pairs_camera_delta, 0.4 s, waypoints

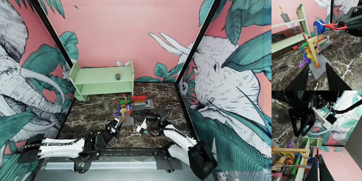R -27 169 683, -100 -7 3, 2 -60 -80, 3. L -121 226 724, 45 -52 73, 86 48 -18, 41. Camera 891, 2 -63 -77

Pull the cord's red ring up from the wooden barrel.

R: position x=+1 y=+10 z=+12 rotation rx=+5.7 ry=+0.8 rz=+0.2 grip=-3 | L: position x=+0 y=+0 z=+0 rotation rx=+0.2 ry=-0.2 rz=+0.3 grip=-1
